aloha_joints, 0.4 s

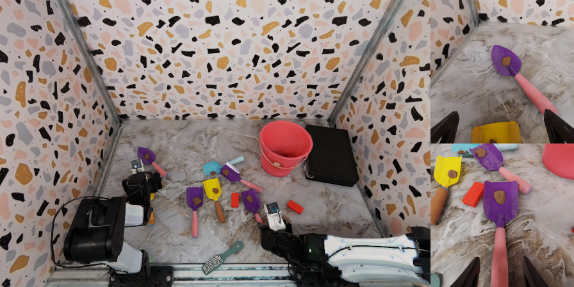R joints 75 60 17 -15 39 46, 161 -123 67, 74 23 -64, 29 -96 -1, 47. L joints 3 88 16 44 -12 -4, 355 357 80, 87 25 -43, 26 -96 -1, 93. Camera -138 67 871, 65 -1 -76, -1 -100 0
[0.051, 1.529, 0.284, 0.762, -0.201, -0.070, 1.00, 1.314, 1.043, 0.301, -0.263, 0.686, 0.801, 0.51]

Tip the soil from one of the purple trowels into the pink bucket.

[0.051, 1.529, 0.284, 0.762, -0.201, -0.070, 1.00, 1.339, 1.088, 0.286, -0.212, 0.727, 0.829, 0.50]
